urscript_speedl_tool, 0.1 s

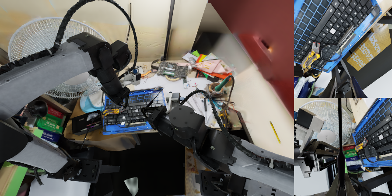R -24 407 182, -72 36 60, 32 93 -17, 9. L -112 436 228, 17 97 -17, 69 -24 -68, 25. Camera 590, -3 86 50, 100 4 0

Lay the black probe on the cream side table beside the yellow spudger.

speedl(in_tool([0.113, 0.061, -0.239, -0.66, 0.20, -0.26]), a=5) # right
rq_move(243) # right
speedl(in_tool([0.035, 0.064, 0.100, 0.33, 0.14, 0.84]), a=5) # left
rq_move(183) # left
